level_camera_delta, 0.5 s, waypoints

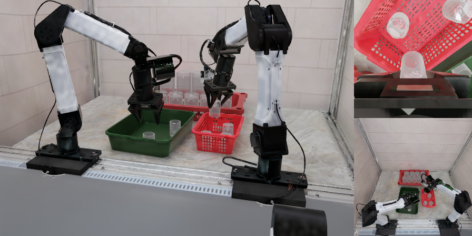R 138 363 1193, -16 96 23, -88 -3 -47, 40. L -95 382 1078, 9 97 24, -96 2 27, 59. Camera 489, 0 33 94, 100 0 0

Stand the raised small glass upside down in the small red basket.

R501504504499498495489 L497503502501499504499
